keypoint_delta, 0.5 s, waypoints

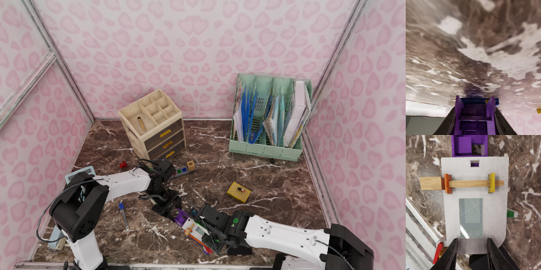R 21 834 226, -26 95 19, 58 0 82, 39. L -114 874 314, 43 86 -29, 56 0 83, 43. Camera 912, -1 77 63, 100 1 0

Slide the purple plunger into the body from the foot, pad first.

R510515495519508484524506492 L519499488494498485510498509
